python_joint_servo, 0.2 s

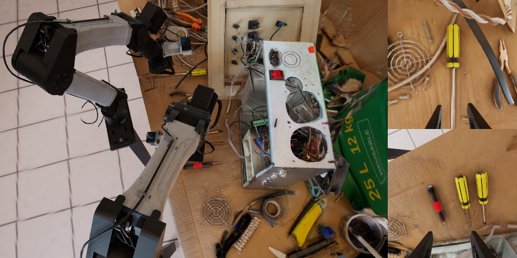R joints 52 100 76 -62 0 -105, 203 32 105, 5 6 -100, 39 92 7, 48. L joints 40 70 32 -34 19 44, 215 339 54, 43 -6 -90, -13 -99 0, 33. Camera 146 -170 817, 10 34 -94, 96 -28 0
right.servo_j([0.908, 1.737, 1.322, -1.078, 0.006, -1.833])
right.gripper.move(0.048)
left.servo_j([0.697, 1.229, 0.567, -0.591, 0.327, 0.771])
left.gripper.move(0.033)

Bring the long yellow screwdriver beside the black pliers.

left.servo_j([0.668, 1.311, 0.565, -0.515, 0.314, 0.748])
